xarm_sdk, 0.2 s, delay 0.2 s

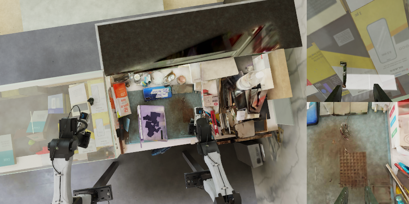R 329 -294 76, 51 5 -86, -8 -99 -10, 24. L 346 251 222, 7 -2 -100, -41 -91 -1, 45. Camera 401 -88 1298, 4 -1 -100, -15 -99 0
right.set_servo_cartesian([329.5, -293.5, 75.6, -173.3, -29.8, -8.0])
right.set_gripper_position(220)
left.set_servo_cartesian([346.1, 250.9, 222.1, -179.5, -4.3, -24.1])
left.set_gripper_position(416)

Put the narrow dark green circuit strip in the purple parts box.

right.set_servo_cartesian([329.4, -293.5, 75.4, -173.3, -29.7, -8.0])
right.set_gripper_position(209)
left.set_servo_cartesian([341.0, 283.5, 194.3, -180.3, 0.9, -30.1])
left.set_gripper_position(428)
